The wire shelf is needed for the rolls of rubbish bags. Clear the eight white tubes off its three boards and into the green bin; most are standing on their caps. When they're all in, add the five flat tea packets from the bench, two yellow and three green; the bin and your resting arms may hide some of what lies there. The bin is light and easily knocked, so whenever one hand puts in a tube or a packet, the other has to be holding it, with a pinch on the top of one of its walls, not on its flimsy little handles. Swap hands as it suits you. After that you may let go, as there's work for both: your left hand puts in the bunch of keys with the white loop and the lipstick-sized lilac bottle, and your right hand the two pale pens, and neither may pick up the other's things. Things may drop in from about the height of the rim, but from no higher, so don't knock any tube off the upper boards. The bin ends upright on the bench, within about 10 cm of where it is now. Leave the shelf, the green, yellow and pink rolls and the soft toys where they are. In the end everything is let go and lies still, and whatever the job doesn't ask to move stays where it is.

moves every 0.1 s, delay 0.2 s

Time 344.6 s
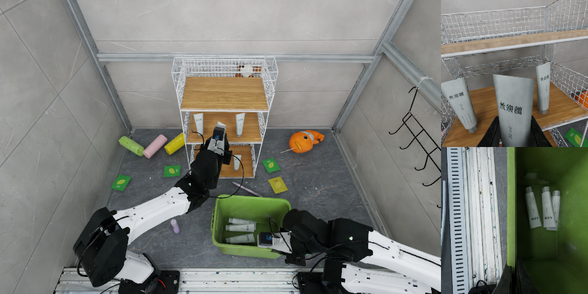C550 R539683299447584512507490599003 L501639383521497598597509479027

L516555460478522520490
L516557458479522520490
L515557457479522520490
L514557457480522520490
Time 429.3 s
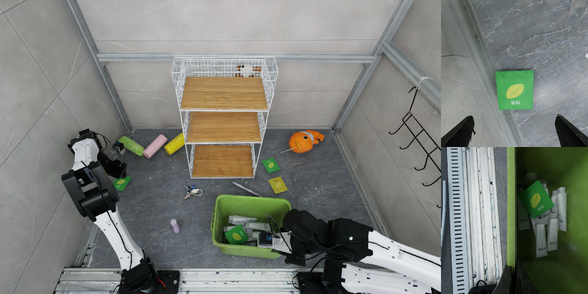C550 R539683299447584512507490599003 L384706382504599516596501473087

L498508496496499498500
L499506496497499499500
L499502497
hold
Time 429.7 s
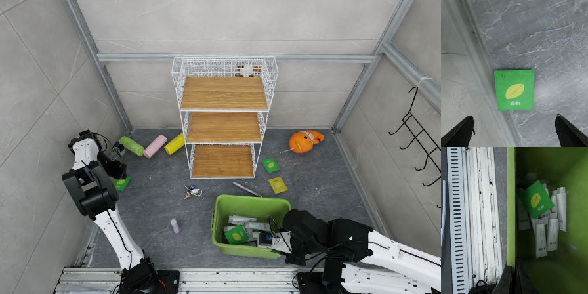C550 R539683299447584512507490599003 L384708381505599513596498474087

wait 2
L499508504502499501500
L499518507502498501500
L499526508503497501500
L500531508502497501500
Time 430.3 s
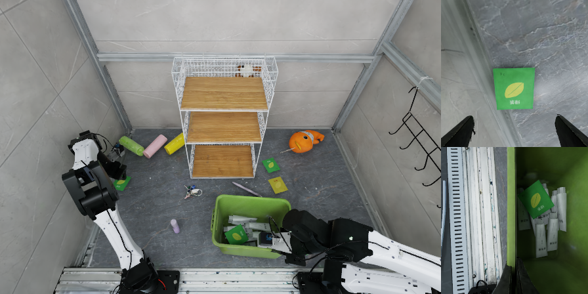C550 R539683299447584512507490599003 L383709380505599512597498474087

L501532507
L502530506
L502526504501500500500
L502522503
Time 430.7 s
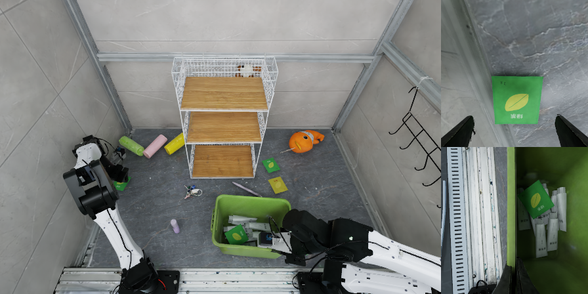C550 R539683299447584512507490599003 L383716381505599513597498478087

L502518503500501500500
L504515501
L504512501
L504509500
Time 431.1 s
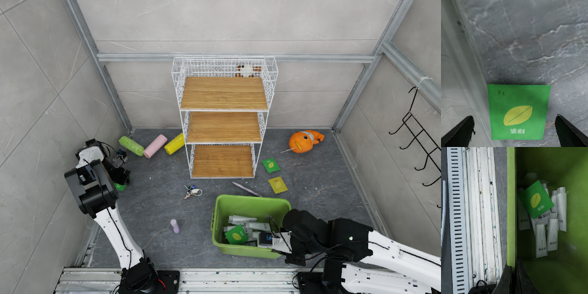C550 R539683299447584512507490599003 L383721381505599513598498478087

L504508500
L504508500
L504508500
L504508500
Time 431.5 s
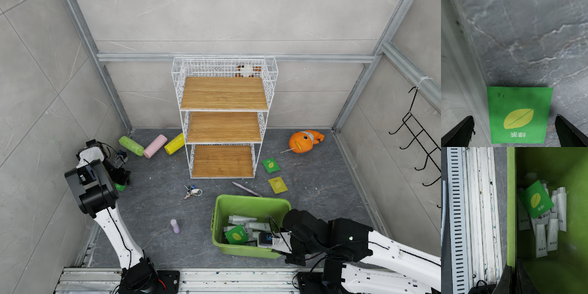C550 R539683299447584512507490599003 L383722381504599513598499478087

L504507500499501500460
L503504501500501500460
L502504500499501500460
L500504500500500500460
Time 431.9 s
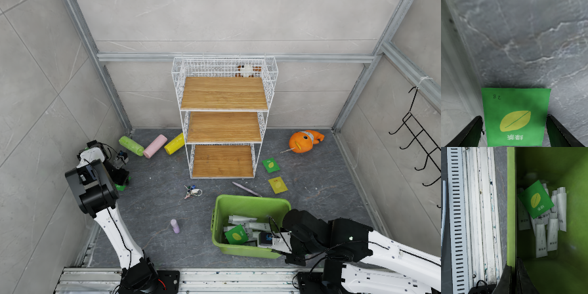C550 R539683299447584512507490599003 L384723381505599513597498478065

L500504500500500500460
L500504500500500500460
L502497498499500500490
L503490496498500499490
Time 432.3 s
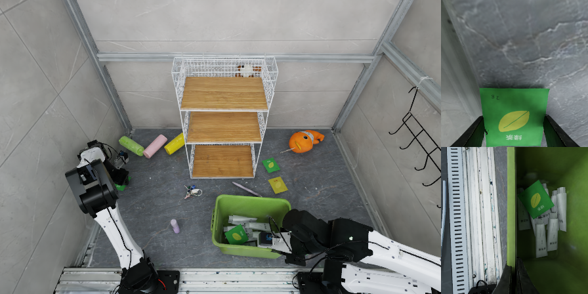C550 R539683299447584512507490599003 L384723381505599512597498478062

L501475498499500500490
L499459501
L499461502
L500469502
L503481497
L503484496
